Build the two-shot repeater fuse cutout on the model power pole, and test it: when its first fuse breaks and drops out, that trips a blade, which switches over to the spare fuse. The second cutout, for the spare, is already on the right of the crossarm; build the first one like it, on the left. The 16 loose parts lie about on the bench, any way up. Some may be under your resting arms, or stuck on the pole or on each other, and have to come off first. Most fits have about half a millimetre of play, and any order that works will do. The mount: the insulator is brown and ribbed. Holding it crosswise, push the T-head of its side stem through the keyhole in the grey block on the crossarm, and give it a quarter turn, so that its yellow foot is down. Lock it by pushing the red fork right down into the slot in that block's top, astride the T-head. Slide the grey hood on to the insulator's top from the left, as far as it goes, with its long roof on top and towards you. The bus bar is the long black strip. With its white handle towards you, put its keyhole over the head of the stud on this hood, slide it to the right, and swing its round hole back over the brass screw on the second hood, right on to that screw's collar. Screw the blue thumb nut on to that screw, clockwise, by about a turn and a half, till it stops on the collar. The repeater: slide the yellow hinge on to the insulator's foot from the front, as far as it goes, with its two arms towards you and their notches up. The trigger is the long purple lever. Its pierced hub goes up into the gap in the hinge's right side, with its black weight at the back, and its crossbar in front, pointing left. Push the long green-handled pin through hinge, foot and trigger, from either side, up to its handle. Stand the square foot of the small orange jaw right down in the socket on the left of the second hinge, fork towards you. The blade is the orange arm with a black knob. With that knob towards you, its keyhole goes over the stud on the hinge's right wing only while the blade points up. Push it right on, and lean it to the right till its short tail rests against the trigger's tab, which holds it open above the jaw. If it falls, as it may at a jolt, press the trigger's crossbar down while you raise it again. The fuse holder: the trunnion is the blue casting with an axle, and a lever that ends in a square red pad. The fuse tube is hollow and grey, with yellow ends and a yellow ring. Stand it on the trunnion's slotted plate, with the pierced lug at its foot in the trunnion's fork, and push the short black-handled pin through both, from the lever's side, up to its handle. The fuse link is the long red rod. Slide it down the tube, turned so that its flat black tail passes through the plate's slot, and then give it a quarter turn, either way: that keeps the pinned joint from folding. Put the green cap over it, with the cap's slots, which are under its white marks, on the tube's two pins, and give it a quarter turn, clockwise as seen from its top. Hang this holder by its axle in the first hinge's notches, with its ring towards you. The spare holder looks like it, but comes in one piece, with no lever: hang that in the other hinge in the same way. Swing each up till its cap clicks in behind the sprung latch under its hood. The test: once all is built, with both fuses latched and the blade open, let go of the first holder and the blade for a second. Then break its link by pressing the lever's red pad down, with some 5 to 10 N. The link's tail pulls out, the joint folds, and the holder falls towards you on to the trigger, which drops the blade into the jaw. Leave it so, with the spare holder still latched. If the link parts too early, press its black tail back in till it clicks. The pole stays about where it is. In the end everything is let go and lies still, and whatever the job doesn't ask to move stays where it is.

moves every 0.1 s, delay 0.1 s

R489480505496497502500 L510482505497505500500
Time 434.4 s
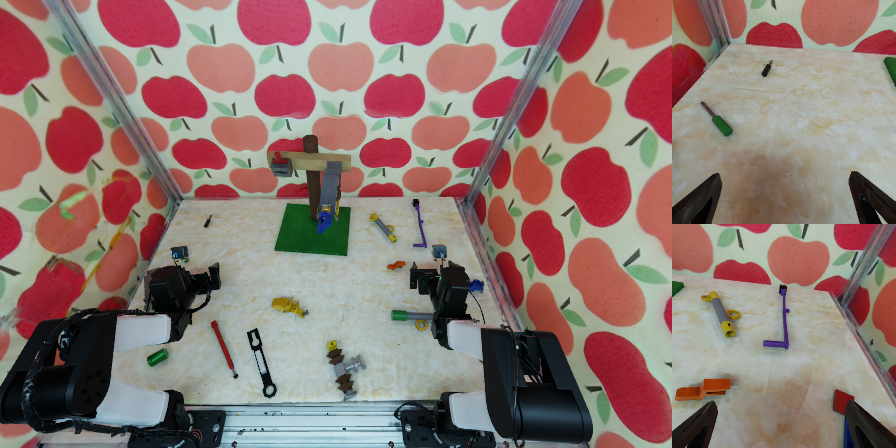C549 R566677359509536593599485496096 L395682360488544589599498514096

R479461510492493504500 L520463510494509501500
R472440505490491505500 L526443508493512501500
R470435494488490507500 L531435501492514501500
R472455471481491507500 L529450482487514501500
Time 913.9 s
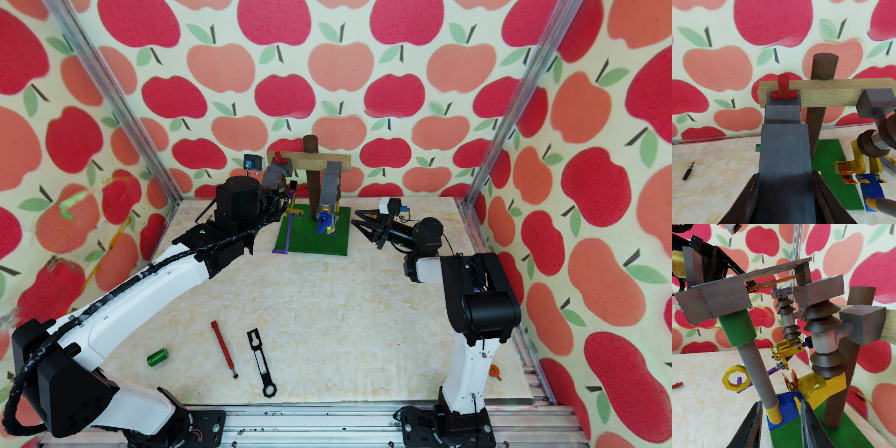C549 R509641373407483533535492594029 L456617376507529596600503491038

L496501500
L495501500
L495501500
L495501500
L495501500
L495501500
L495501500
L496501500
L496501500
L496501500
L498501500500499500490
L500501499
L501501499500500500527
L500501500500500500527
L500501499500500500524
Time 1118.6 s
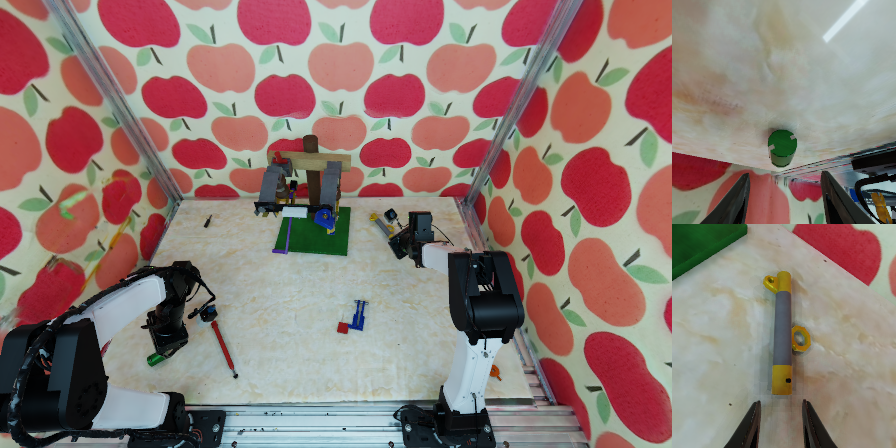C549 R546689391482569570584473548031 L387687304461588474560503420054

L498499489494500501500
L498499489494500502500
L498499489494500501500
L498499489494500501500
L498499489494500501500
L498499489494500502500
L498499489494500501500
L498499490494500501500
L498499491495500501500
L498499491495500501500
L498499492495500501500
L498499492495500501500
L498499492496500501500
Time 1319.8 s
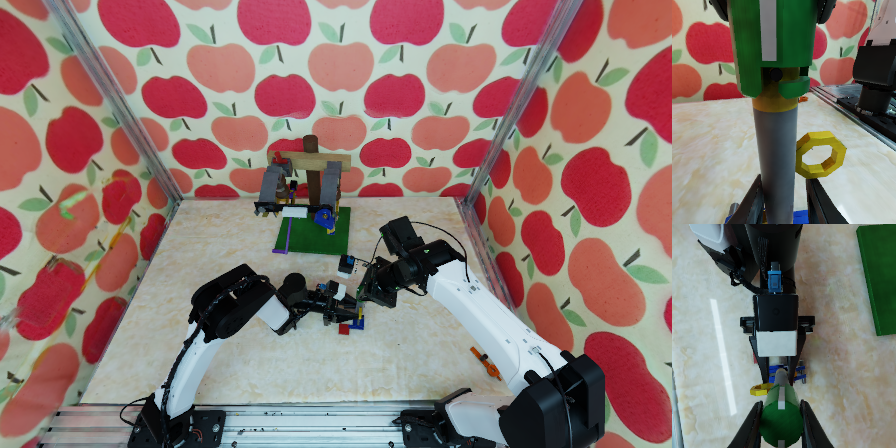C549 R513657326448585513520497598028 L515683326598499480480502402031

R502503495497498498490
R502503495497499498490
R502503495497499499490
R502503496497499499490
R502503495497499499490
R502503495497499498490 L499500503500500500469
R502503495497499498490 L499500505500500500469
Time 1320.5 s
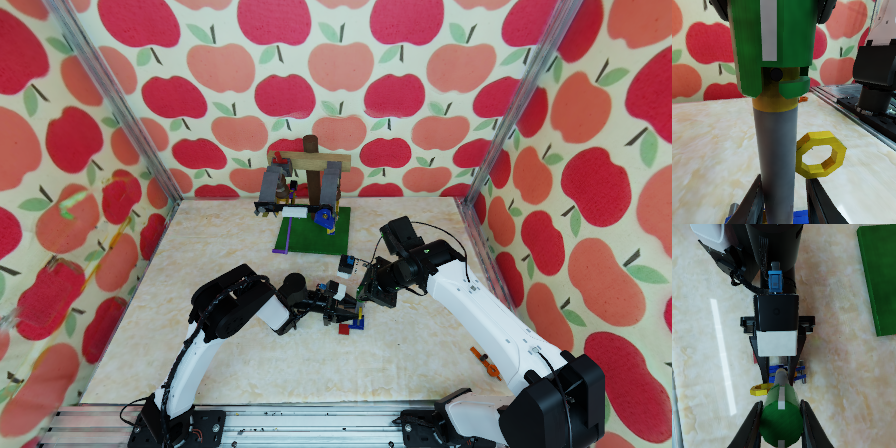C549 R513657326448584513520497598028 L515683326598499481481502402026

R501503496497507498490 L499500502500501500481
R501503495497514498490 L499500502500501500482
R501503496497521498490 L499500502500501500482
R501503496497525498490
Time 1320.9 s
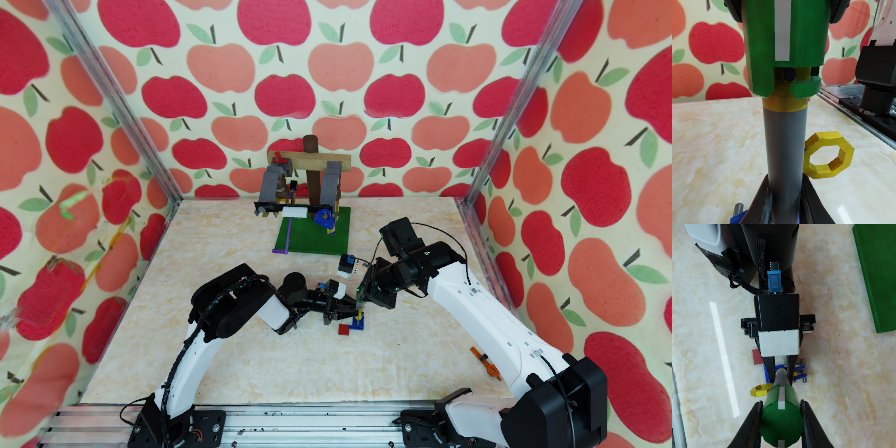C549 R513657326449584518528497596028 L515683327598499481481502402020

R501503496497528499490 L499500502
R501503497496529499490 L499500502
R501503497496529500490 L499500502
R501503497496529500490 L499500502
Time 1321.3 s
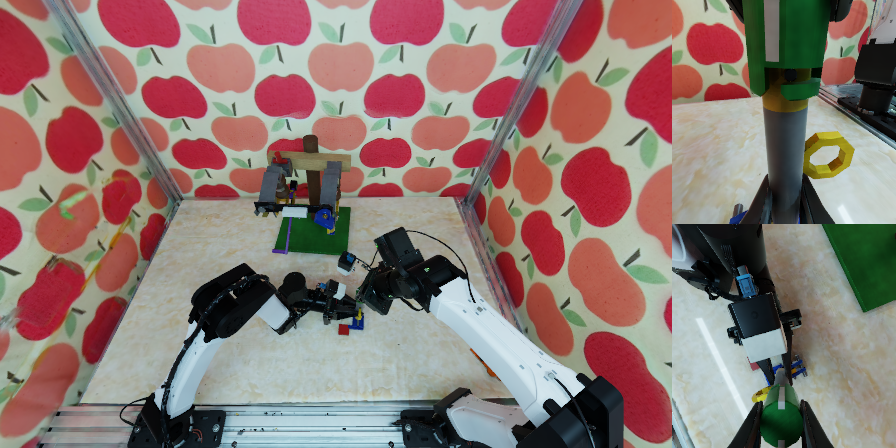C549 R512657326455584528548496588028 L515683327598499480480503402020

R501503497496530500490 L500500502
R502503498497530500490 L500500502
R502504498497530500490
R502504497497530500490
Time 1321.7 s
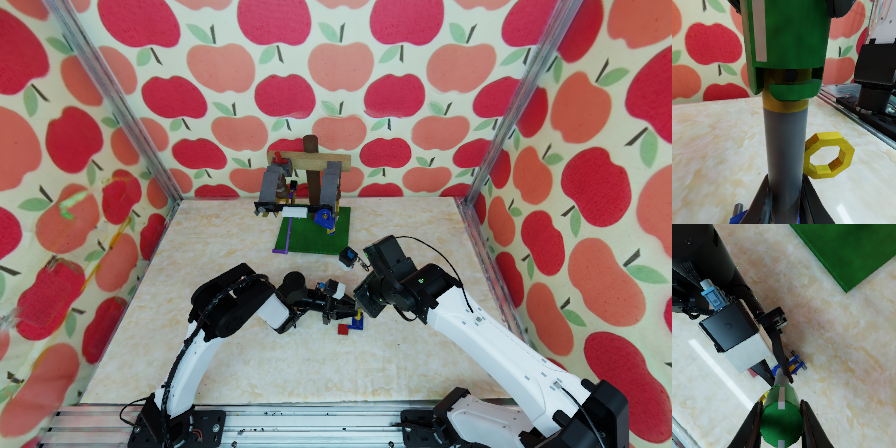C549 R512657326465585540572497569028 L515683327598499479479503402020

R502504497497529501490
R501503497497529501490
R501504497497529501490
R501504497496529501490
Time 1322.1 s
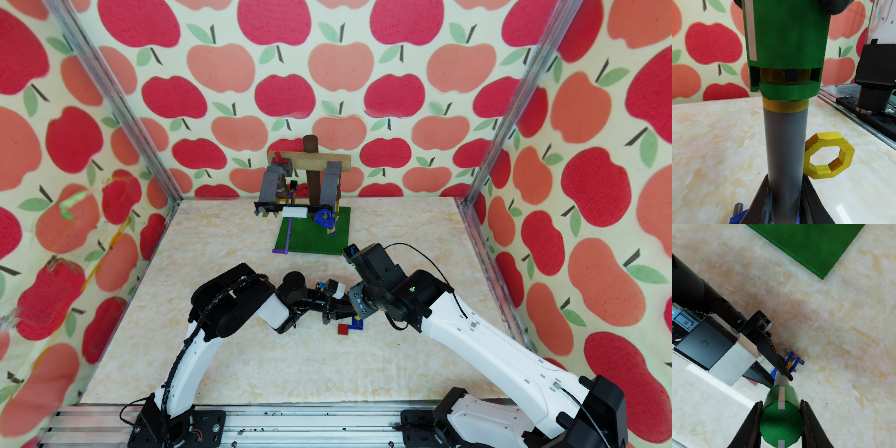C549 R511657326477584549588497547028 L514683327598499479479502402020

R501503497496529501490
R501503497496529501490
R500503496496529501490
R500503496497528501490
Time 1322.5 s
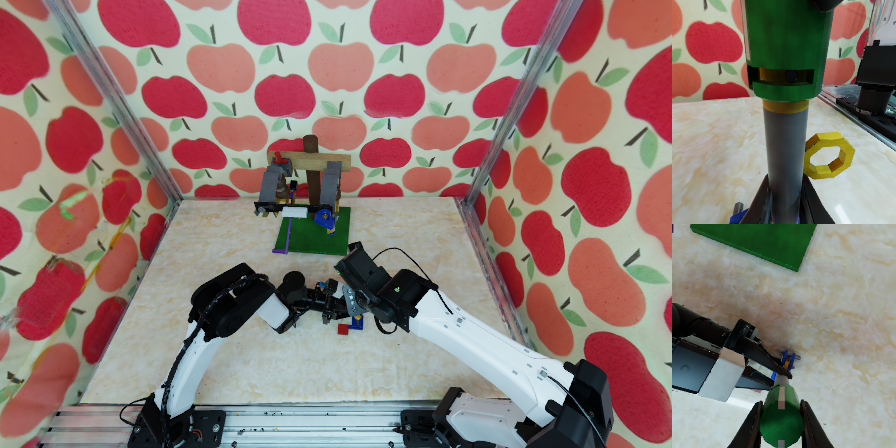C549 R511657326489584553597497525028 L514683327598499479479501402020

R500504496497528501490
R500504496497528502490
R500504496497521502490
R499504496498513502490
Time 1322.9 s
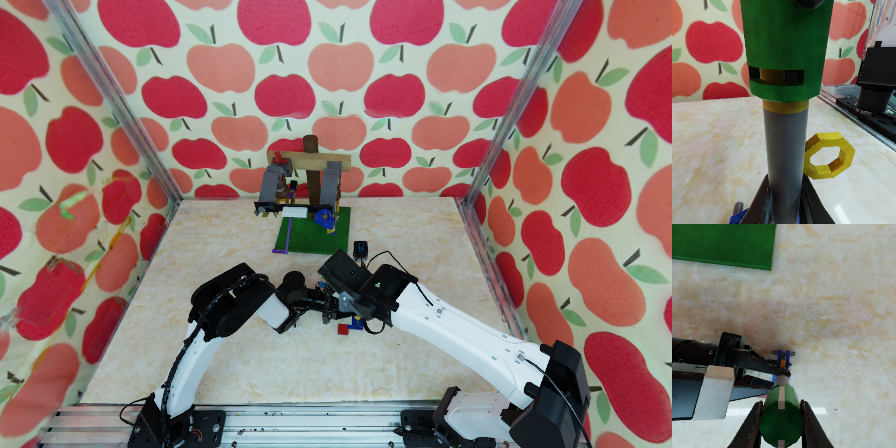C549 R511657327504584553600498497028 L514683327598499479479501402020

R499504495498507501490
R499504495497503500490
R498504495497501500490
R498504495496500499490
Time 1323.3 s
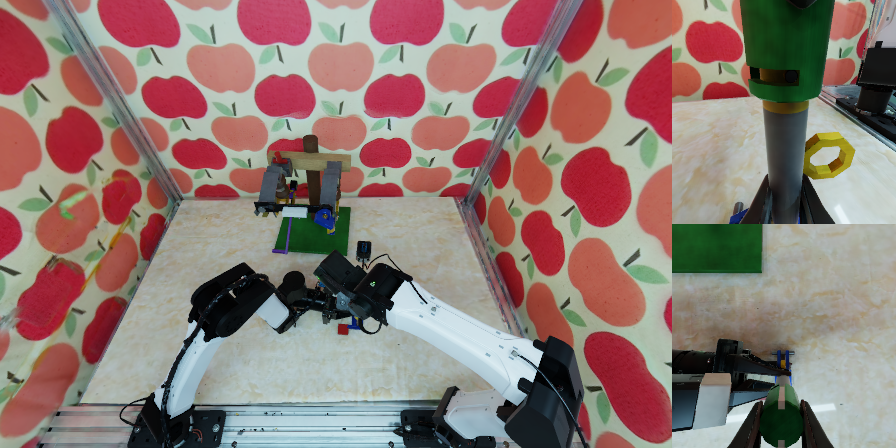C549 R511657327505584554600500491028 L514683327598499479479501402020

R498504495496500499490
R498504495496500499490
R498504495496500499490
R498504495497500499490
R498504495497500499490
R498504495496499499490
R498504495496499499490
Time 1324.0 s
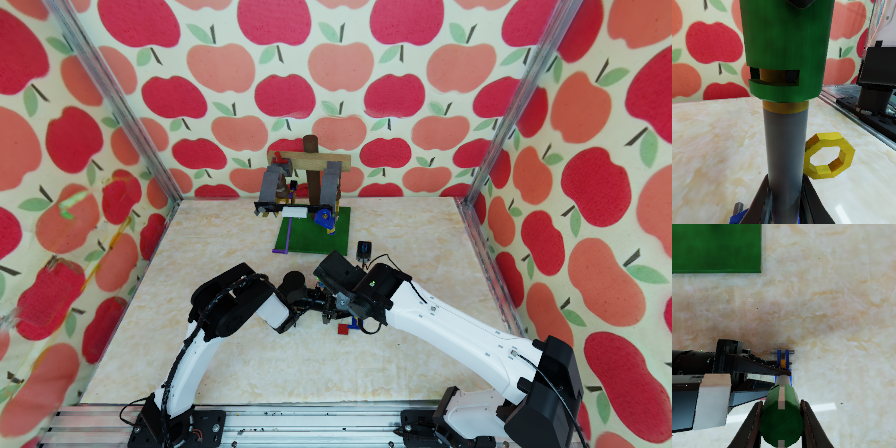C549 R511657327505584554600500490028 L514683327598499479479502402020

R498504496496499499490
R499502498498500500490
R499500501500500500490
R499500500500500500526
R499500500500500500526
R499500500500500500523
R498494501 L500500498
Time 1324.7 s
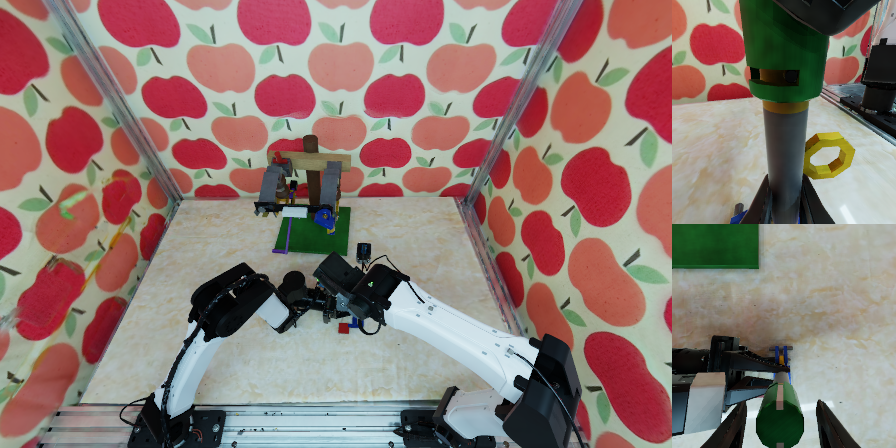C549 R511660326507585552600498491052 L515683328598499481481504402020

R497491502502500502500 L499501497
R497491502502500502500 L499500497
R498491502502500502500 L499500497
R498491502503500502500 L499500497
R498491502503500502500 L499501497
R498491502503500502500 L499501497
R497490503503500502500 L500501496
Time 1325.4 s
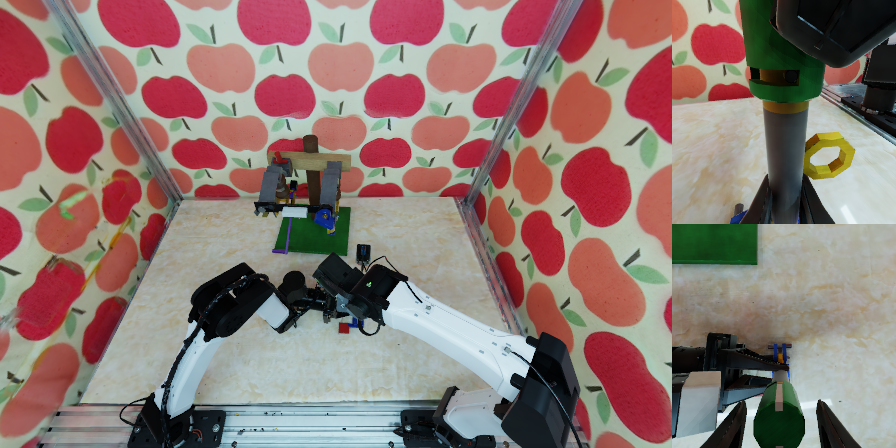C549 R511660326507585551600497491052 L515682328598499481481504402020

R497489503503500502500 L500500496
R497489503503500502500 L500500497
R497489503503500502500 L499500497
R497489503503500502500 L499500497
R497489503503500502500 L499501497
R497489503503500502500 L499501497
R497490503503500502500 L499500497
R499493502 L499500497
R500495501 L500500497
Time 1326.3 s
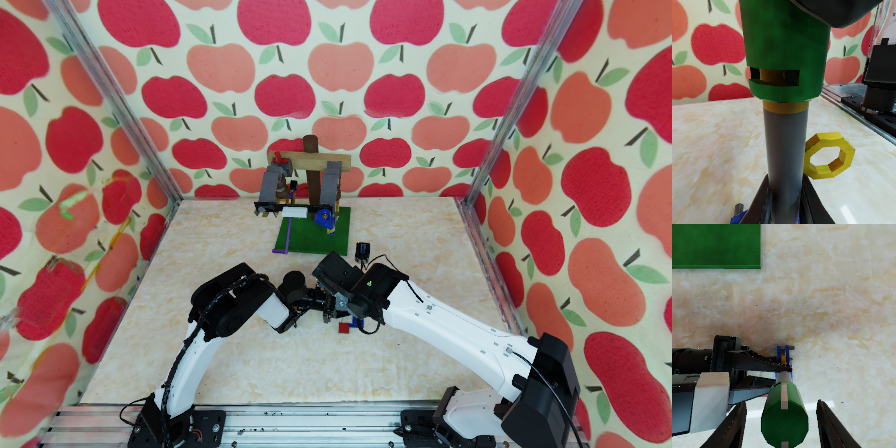C549 R511658327506585553600499491052 L515682328598499481481504402020

R501496501 L500500496
R501496501 L500500496
R501496501 L499500497
R501496501 L499500497
R501496501 L499500497
R501496501 L499500497
R501497501 L499501497
R500498501 L499501497
L500500497
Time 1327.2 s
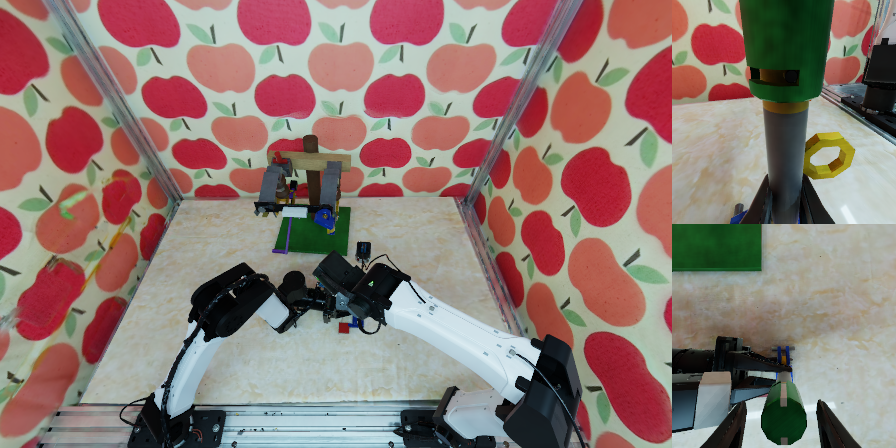C549 R511658327505584553600499491052 L515682328598499481481504402020

L499501497
L499501497
R499491494 L499501497499502501518
R498483490 L500500496499502501518
R499482489 L500500496499502501515
R503484489 L500499496
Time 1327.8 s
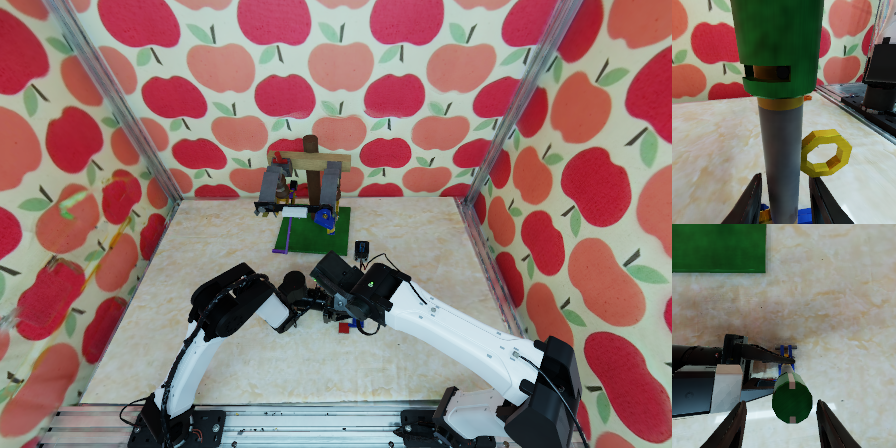C549 R509653325503584555600501492052 L515683328598500481481503402036

R506489489498502498500 L499499497
R505491489498502498500 L499498497
R504492490498502498500 L499498496
R505493491 L499498496
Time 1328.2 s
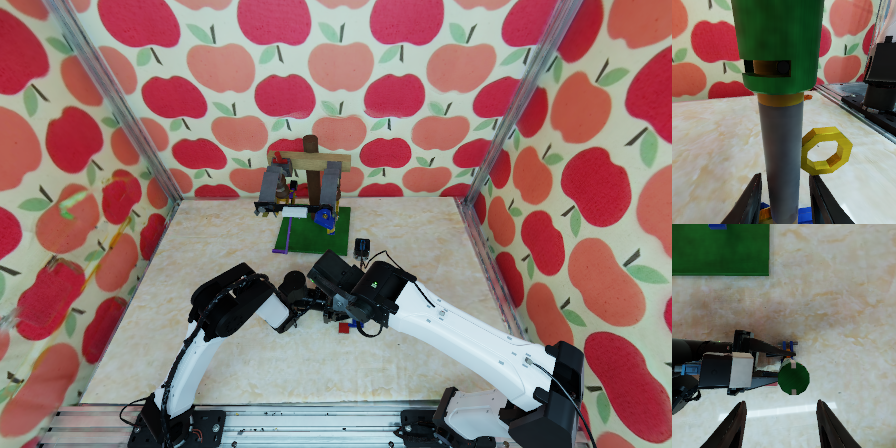C549 R509649322504584555600501492052 L515683328598500482482503402036

R505496493 L499498496
R505499496 L500499496499497502500
R504501497 L500500495499492503500
R503502498 L499500496499488505500
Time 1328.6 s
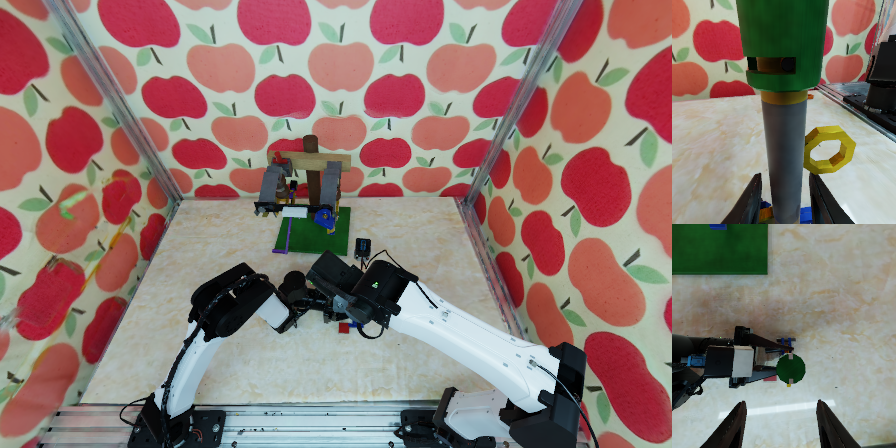C549 R509648321505584554600500491052 L515685329599502486486502401036

R503502498 L499495496500487505500
R502502499 L500494496500487505500
R502502499 L499495497500486505500
R502502499 L498496498500486506500
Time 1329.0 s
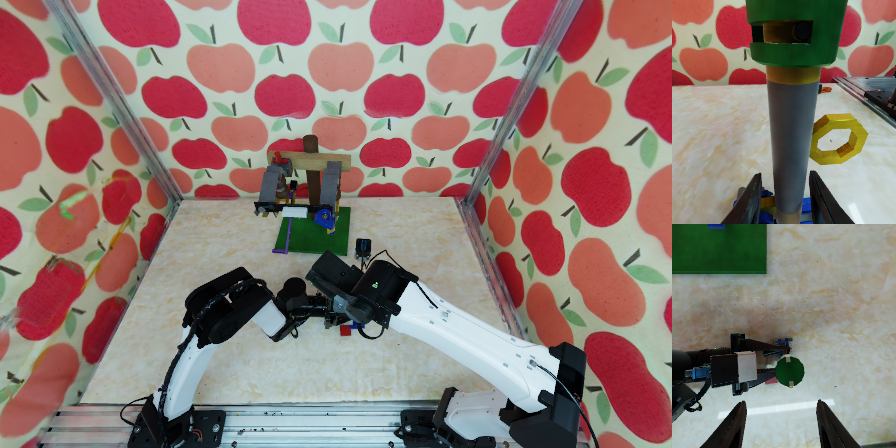C549 R509647321505584554600500491052 L514686329600508501501501400036

R502502499 L498496499499485506500
R502502499 L498496499499485506500
R502501499 L497497499499485506500
R502501499 L497496499499490504500
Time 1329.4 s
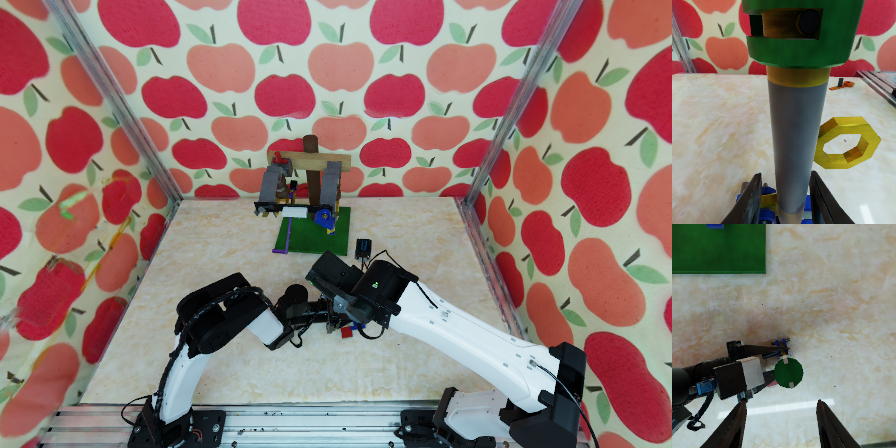C549 R510648321505584554600500491052 L514686329597514517517502401036

L497496498499494502500
L497495498
L498495496
L498495496
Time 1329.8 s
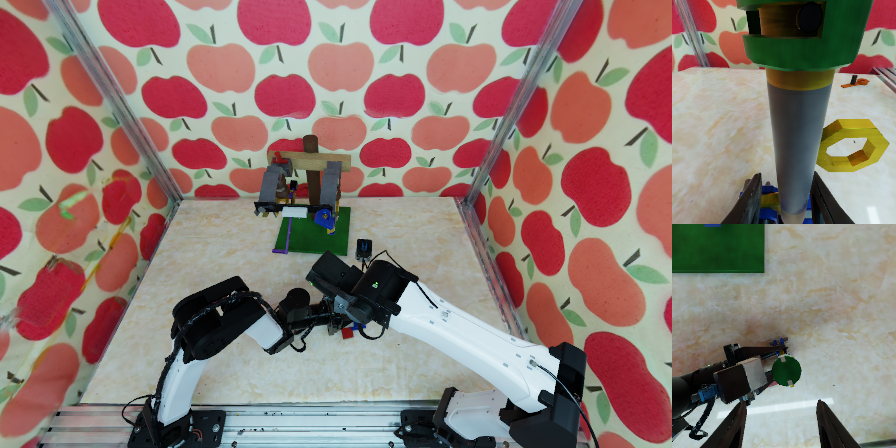C549 R510648321506584554600499490052 L514687330596517523523503403036

L498494494
L498494493
L498494493
L498494493
L498494493
L498494493
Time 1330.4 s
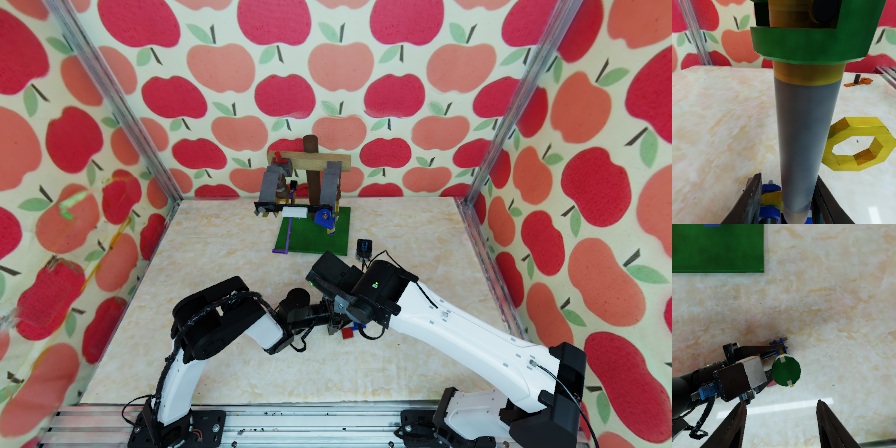C549 R510648321506584553600499490052 L514687330596517524523502403036

L499494494
L501494496
L502494497
L502494497
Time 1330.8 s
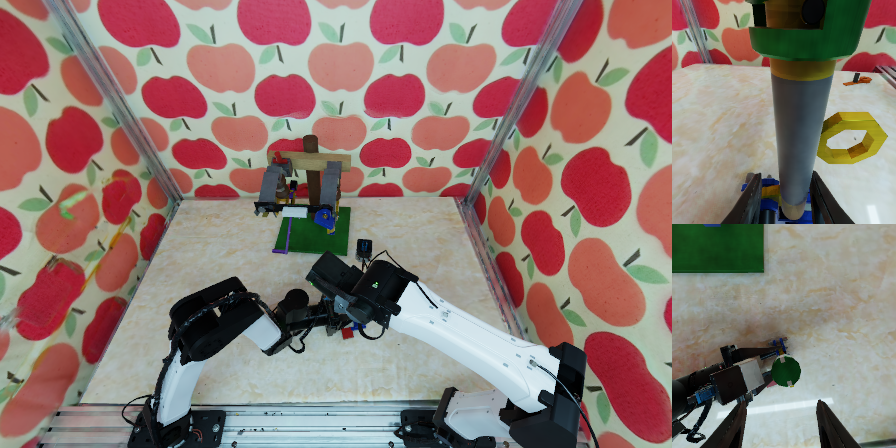C549 R510648321506584553600499490052 L513687329596518524524502403036

L502494497
L502494497
L502494497
L502494497
L502494497
L501496498
L501498499
hold
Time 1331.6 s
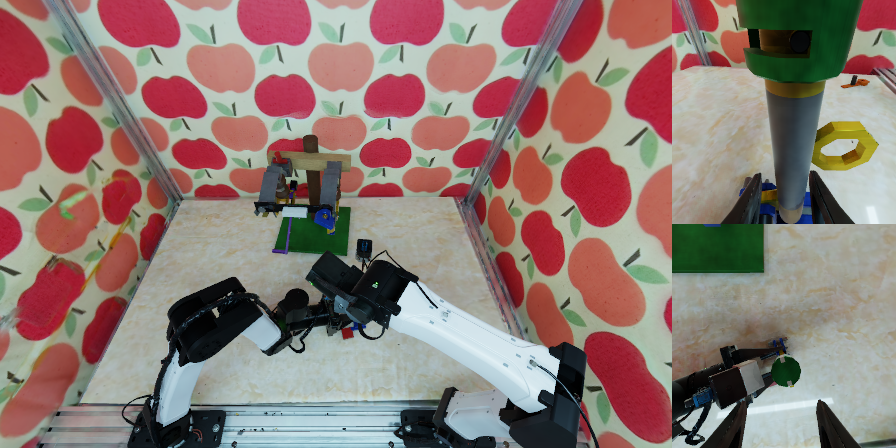C549 R510648321506584553600499490052 L513686329596517523523502403036

hold
hold
L500496498499499501500
L500492497497498502500
L500493497498498501500
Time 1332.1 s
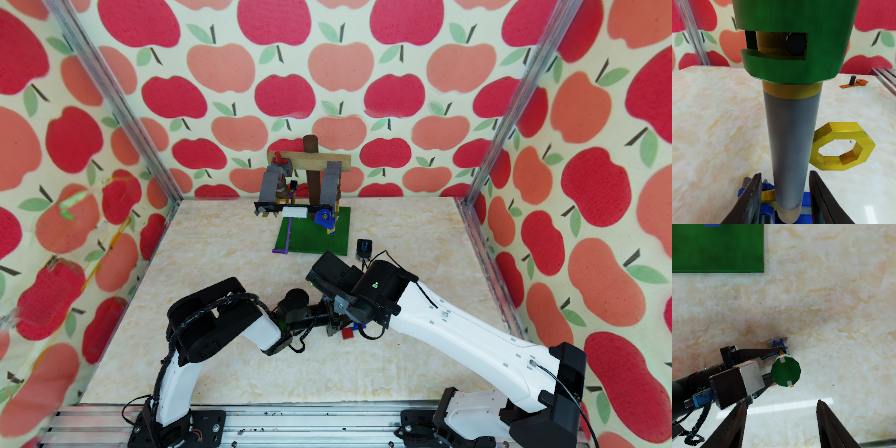C549 R510648321506584553600499490052 L514685328596517522522501403036

L499496500499498501500
L498504503498493502500
L497506504498489502500
L498504505499485501500
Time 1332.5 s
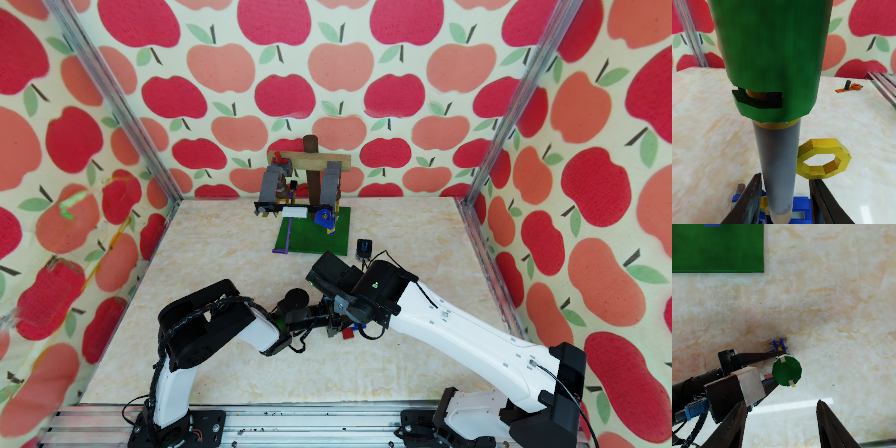C549 R510648321506584553600499490052 L514683326595518523524500403036

L498501506500482500500
L497498509501478499500
L496495510501476498500
L496495511501479498492
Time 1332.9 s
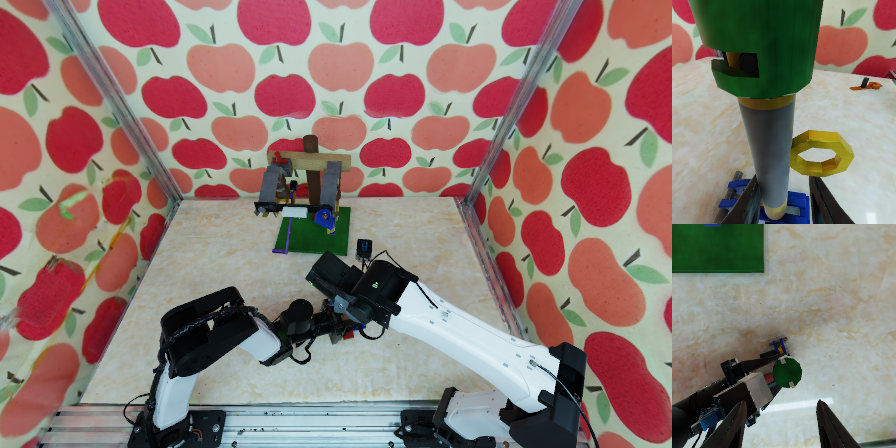C549 R510648321506584553600499490052 L514685326590521538539500408036

L496495511501483498492
L495497511501488498494
L496499508501492498500
L496498507502495498500
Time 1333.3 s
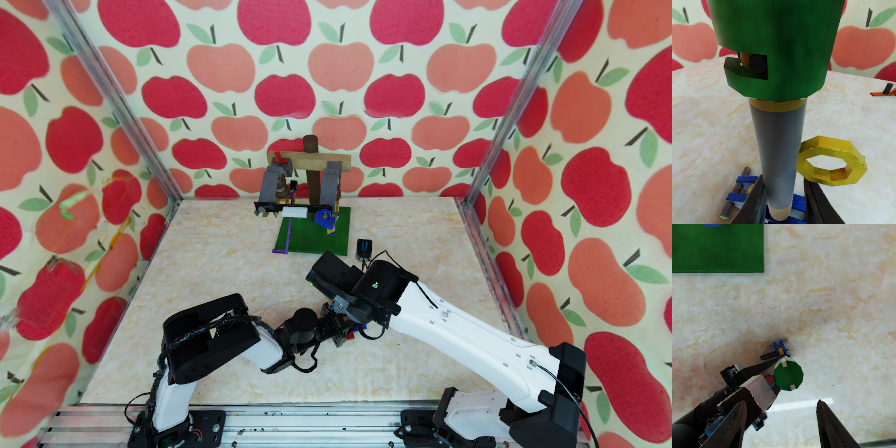C549 R510648321506584553600499490053 L514685327586521547548499412028

L497499506502496498500
L497500505502496499500
L497501505501497499500
L497502505501497500500
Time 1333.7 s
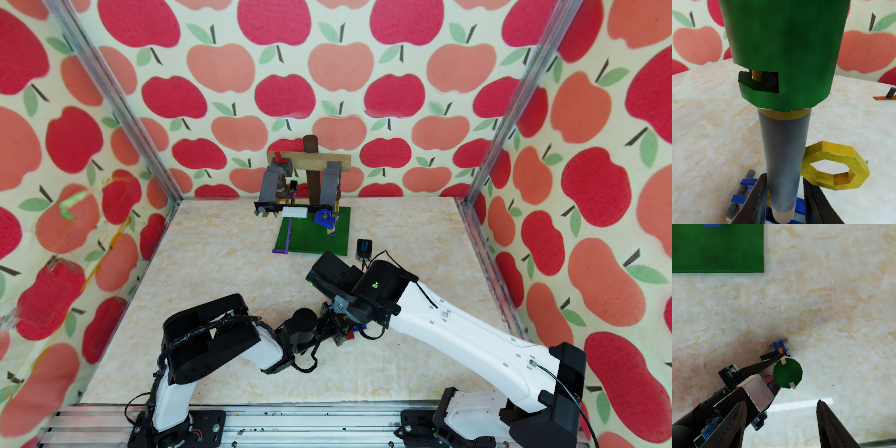C549 R510648321506584553600499490053 L514684327585519548549499413028

L497502504501497500500
L497502504501497500500
L497502504501497500500
L497502504501497500500
L497502504501497500500
L498502504
L499502503
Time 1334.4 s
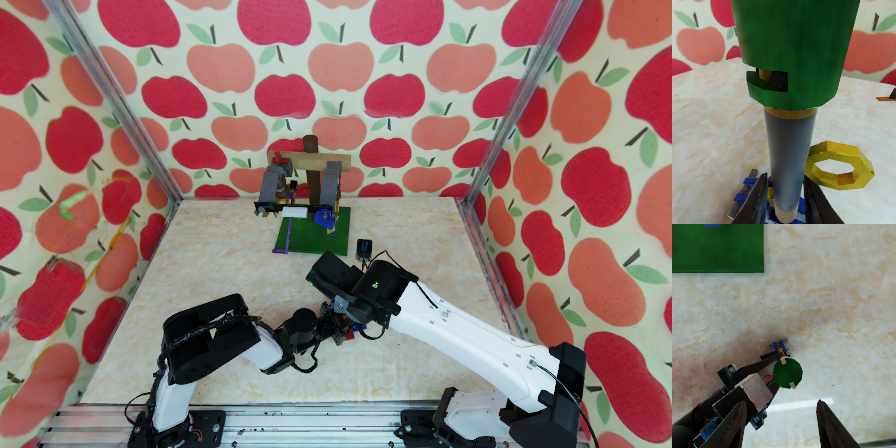C549 R510648321506584553600499490053 L514684328585519550551500414028

L499503501
L499504501
L500504500
L500504500
L500505500
L501506499
L501507498
L501508497
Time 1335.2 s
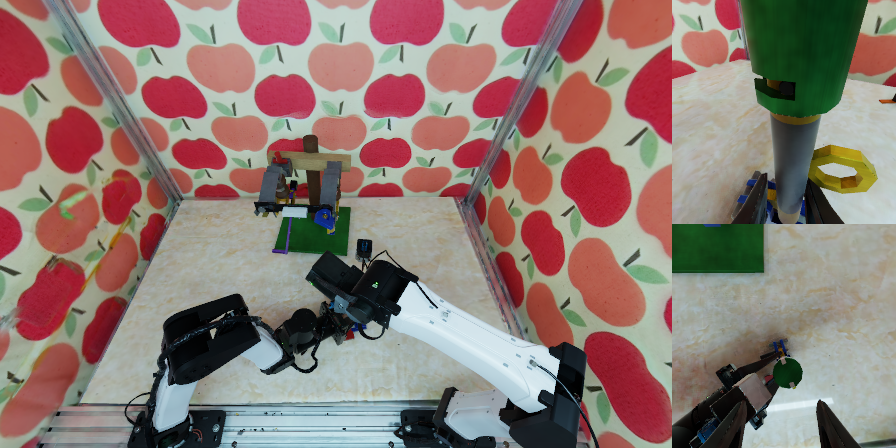C549 R510648321506584553600499490053 L514683328584518551552500414028

L501508498
L500509499
L500509499
L500508499
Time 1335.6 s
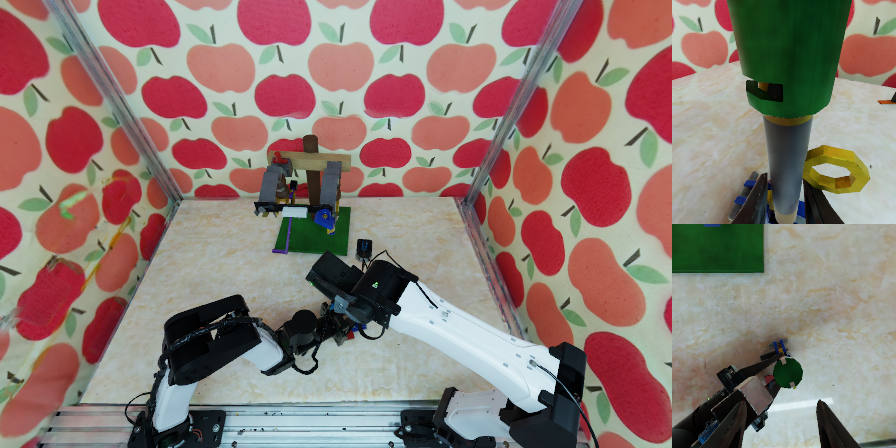C549 R510648321506584553600499490053 L514683327584517551552500414028

L500508499
L500508499
L499509499
L500508499
L500508500
L500506500
L500506500
L500506500
L500506500
L500506500
L500505500
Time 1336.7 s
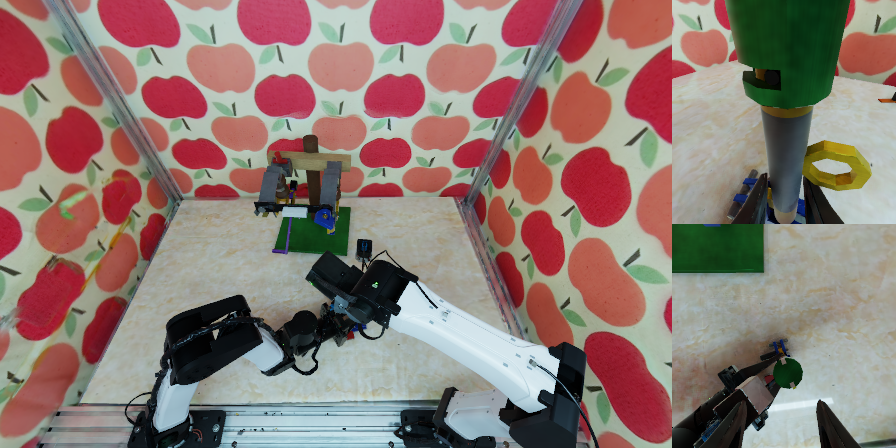C549 R510648321506584553600499490053 L514685327584518551552500414028

L500503500
hold
hold
hold
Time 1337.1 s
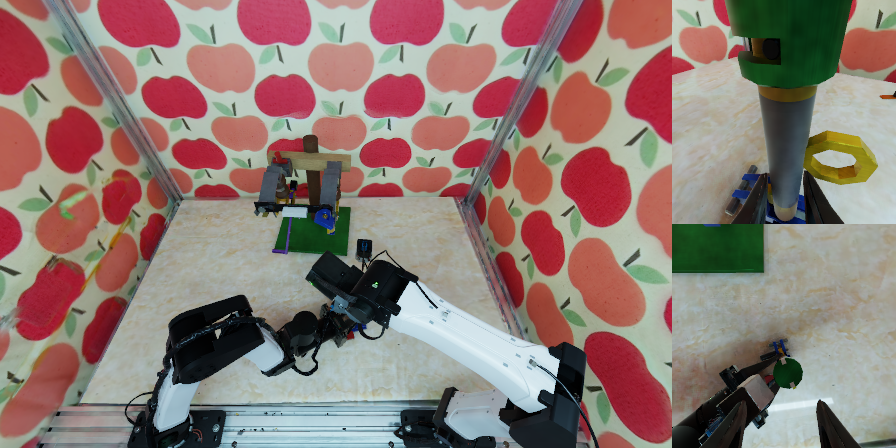C549 R510648321506584553600499490053 L514685327584519551552500414028

hold
L500499500500500500473
L500499500500500500473
L500499500500500500482
L500499500500500500482
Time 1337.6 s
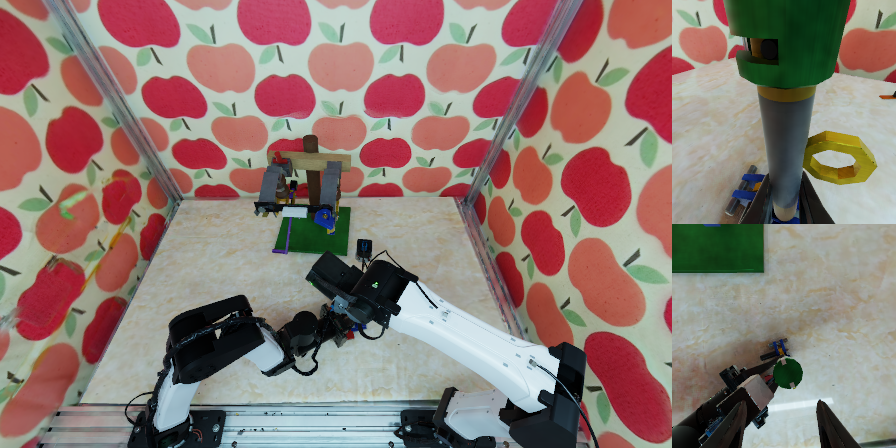C549 R510648321506584553600499490053 L514685327584519551552500414020

L500499500500500500482
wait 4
R499489493
R498478486
R497479488 L500490500
R500485492 L500481500
R504496496 L494475508501501500490
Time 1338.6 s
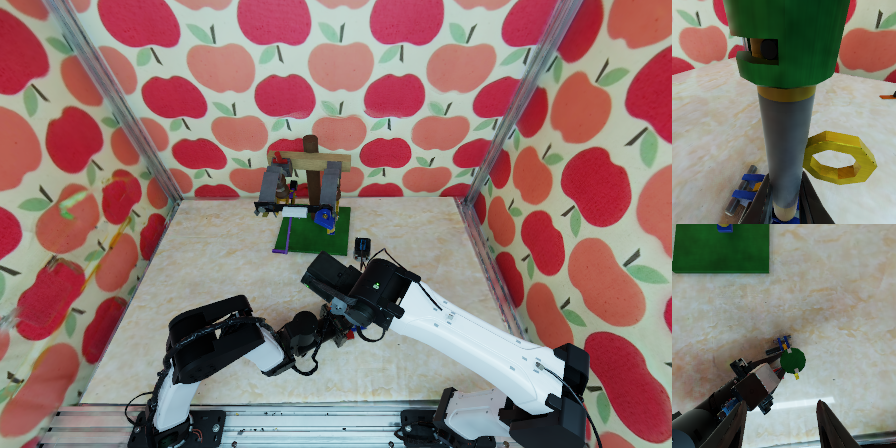C549 R509643318504584554600500491053 L514685327584519551552500414020

R503499497 L489469516503502499490
R495495502503500502476 L482468526507504497490
R489492505505500505476 L476468533511506495490
R483489508507500507486 L475468533513509494490
